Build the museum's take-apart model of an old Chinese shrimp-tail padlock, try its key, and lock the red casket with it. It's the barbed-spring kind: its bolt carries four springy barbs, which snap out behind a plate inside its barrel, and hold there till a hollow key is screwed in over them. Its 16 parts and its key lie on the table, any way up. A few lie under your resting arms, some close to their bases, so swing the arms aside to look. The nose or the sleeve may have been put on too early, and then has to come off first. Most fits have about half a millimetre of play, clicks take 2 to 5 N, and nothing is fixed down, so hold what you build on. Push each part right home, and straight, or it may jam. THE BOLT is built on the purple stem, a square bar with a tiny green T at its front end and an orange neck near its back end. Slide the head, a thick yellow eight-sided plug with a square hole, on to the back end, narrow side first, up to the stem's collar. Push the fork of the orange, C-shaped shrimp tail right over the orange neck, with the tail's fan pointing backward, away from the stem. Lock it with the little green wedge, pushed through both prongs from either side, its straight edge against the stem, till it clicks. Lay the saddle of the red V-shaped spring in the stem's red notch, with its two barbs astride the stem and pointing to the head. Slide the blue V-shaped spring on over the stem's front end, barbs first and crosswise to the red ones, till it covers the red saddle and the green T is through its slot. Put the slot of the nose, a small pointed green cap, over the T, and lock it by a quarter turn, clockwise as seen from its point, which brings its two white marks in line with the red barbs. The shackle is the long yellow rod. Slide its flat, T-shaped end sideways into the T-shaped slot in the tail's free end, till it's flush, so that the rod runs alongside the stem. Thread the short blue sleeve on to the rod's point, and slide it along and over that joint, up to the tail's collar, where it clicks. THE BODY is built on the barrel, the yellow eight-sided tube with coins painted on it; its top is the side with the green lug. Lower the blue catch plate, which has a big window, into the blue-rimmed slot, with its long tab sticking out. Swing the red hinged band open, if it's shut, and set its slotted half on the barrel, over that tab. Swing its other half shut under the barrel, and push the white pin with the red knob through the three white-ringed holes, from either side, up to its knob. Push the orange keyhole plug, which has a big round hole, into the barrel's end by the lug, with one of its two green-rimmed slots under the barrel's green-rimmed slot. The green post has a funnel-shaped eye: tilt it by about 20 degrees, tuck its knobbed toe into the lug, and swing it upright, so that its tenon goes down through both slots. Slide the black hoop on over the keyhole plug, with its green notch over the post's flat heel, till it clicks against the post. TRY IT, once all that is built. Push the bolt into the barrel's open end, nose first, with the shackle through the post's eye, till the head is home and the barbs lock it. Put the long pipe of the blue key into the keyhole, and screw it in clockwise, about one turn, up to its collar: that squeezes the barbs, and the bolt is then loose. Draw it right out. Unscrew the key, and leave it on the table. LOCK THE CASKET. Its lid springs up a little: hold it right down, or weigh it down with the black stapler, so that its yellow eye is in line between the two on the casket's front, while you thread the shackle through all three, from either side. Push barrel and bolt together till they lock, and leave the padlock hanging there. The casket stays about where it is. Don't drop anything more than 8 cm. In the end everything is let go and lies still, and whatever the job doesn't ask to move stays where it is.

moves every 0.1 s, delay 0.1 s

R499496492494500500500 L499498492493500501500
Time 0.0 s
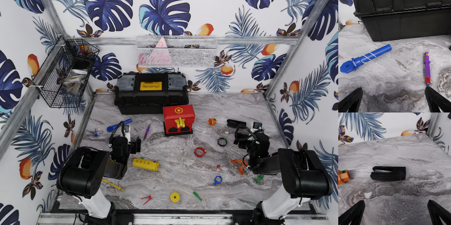C551 R598707382512542590598508483093 L445709380498543590600508498092

R499492484488500501500 L497496483487500502500
R500474478487499500500 L497475478487500502500
R501460477489499500500 L498459477490499502500
R506465475485499498500 L495456471489500503500
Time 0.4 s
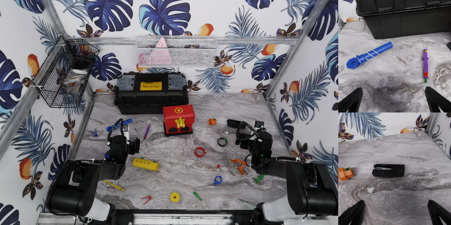C551 R598700378512547588598507483093 L445703376498548588600509498092

R512477473479498496500 L491463464486500504500
R523495471470499496500 L480480456478498506500
R528505468464499496500 L472492451473497507500
R529509463461498499500 L464499446468496507500
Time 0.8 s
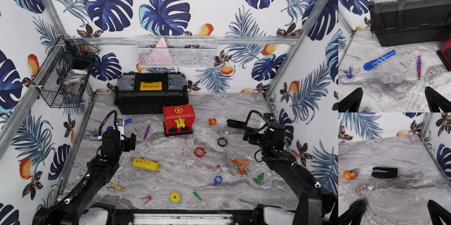C551 R603687374515557581598501481093 L442685369496551586599511499092

R528511458459497501500 L463501441465496505500
R524510451459497505500 L464499438462497502500
R520505446459496507500 L466496436460497498500
R514497443463496510500 L466491441459496493500
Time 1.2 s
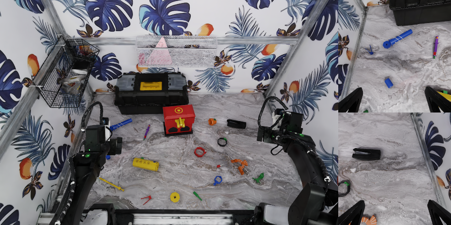C551 R615685366517580557598495479093 L427680356485572568599516505092

R510490442466496512500 L468489446459495488500
R505487444470497513500 L469490460464495484500
R501485446473497514500 L471490471470495482500
R500484456479498513500 L470496485477495482500
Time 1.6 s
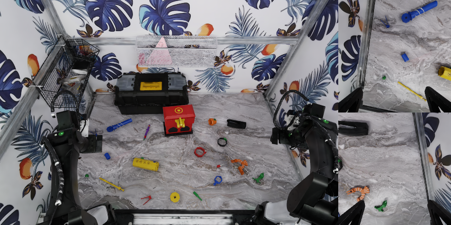C551 R623679353510594533598497479093 L411673347485591538599510514092

R501482465484499511500 L469500497482495484500
R498488476489499508500 L483502497488498488500
R494494483493498507500 L498501495493501492500
R491500487494498506500 L509498491496502495500
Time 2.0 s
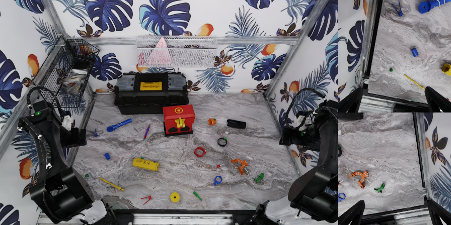C551 R626674346504598522598500478093 L399674348494597522598501521092

R493501491496498505500 L509495492498502496500
R494500494497499504500 L507495494499502497500
R495499496498499503500 L507494495499502497500
R497499497 L505495496
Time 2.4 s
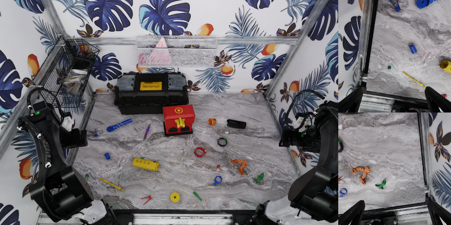C551 R625674344502598519598502480093 L400674347497598520598499520092

R498499498 L503497497
L502499498
hold
hold
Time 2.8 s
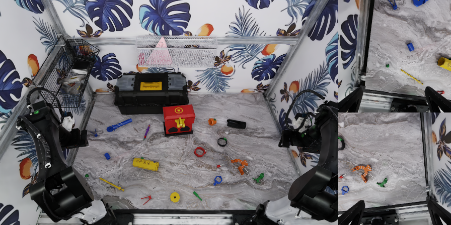C551 R624674344500598518598504480093 L401673346499598519598497519092

hold
hold
L518496495504506499460
L537493489507513498460
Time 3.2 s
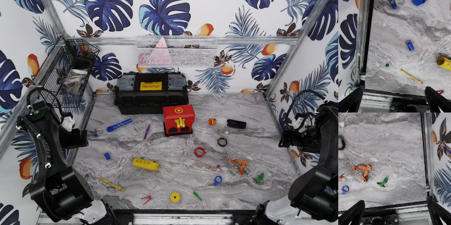C551 R624674344500598518598504480093 L401673346500598519598497519083

L548499504515517502460
L549507524522520507470
L540524549522517508480
L529534568522512507494
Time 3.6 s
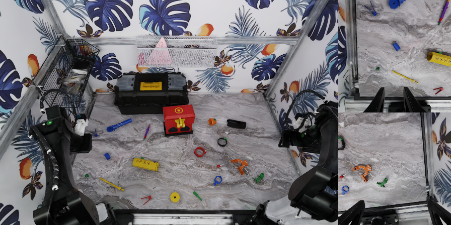C551 R624674344500598518598504480093 L416673345502595532600498500027

L525537580522506506500
L525537584523502505500
L532534580525500504500
L538531577527500502500
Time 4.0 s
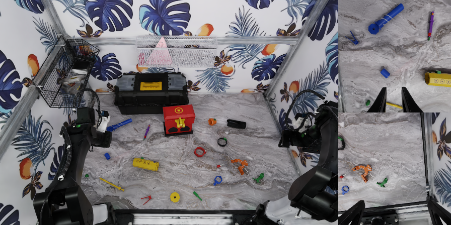C551 R624674344500598518598504480093 L428686363504589545599503486024

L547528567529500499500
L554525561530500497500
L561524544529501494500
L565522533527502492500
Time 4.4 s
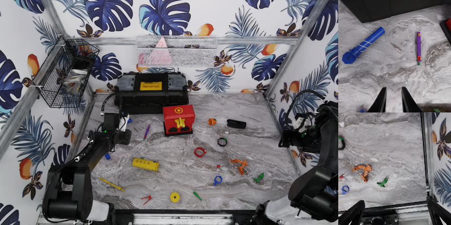C551 R624674344500598518598504480093 L446700378509579561597505478024

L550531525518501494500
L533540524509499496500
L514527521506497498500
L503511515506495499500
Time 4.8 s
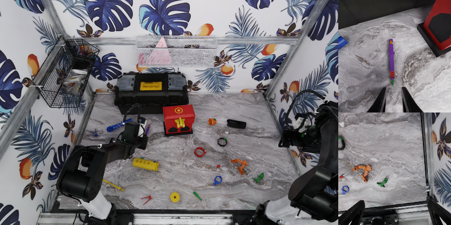C551 R624674344500598518598504480093 L463715382518573566596503471024

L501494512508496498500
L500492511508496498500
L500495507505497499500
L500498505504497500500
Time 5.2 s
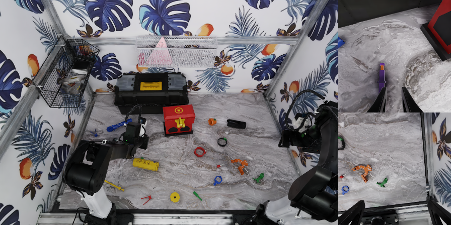C551 R624674344500598518598504480093 L464716384517571568596503473024

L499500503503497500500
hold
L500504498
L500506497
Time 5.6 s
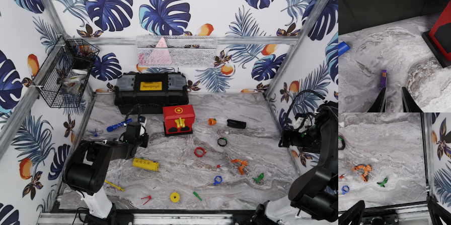C551 R624674344500598518598504480093 L463714386516568572597503476024

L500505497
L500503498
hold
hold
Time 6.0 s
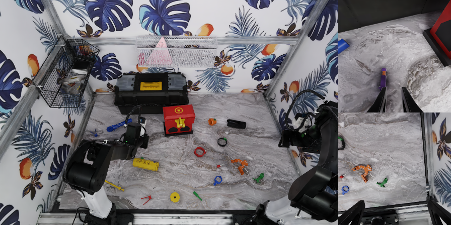C551 R624674344500598518598504480093 L463715386515568571597503476024

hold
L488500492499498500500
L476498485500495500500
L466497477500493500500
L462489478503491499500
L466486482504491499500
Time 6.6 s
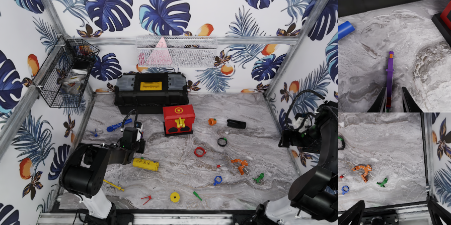C551 R624674344500598518598504480093 L457718379511571569598504480024

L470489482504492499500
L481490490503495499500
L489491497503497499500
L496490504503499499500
